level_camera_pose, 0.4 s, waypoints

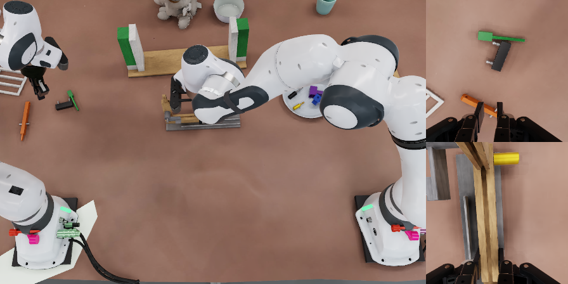R -42 1212 643, 1 100 0, -1 0 100, 24. L -585 1121 687, -21 96 -16, 60 0 -80, 21. Camera 1232, -1 91 41, 100 1 0
R490803411501600500499500600024 L354780422479596484560500420021

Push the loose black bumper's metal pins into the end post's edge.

R490803411501600499498501600000 L356779422478597486553500415022
